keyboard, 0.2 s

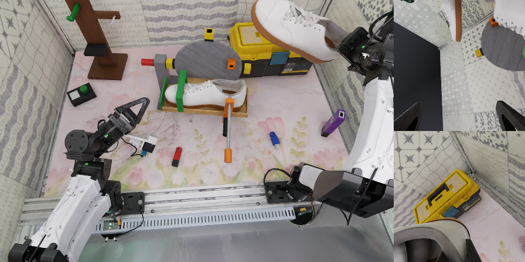R 398 465 510, 13 54 83, 79 46 -42, 18. L -155 535 382, 74 -29 60, -16 79 59, 88. Camera 833, -2 88 48, 100 2 0

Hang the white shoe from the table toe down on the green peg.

R> a15 r22 s5 i4 e1 j2 x18
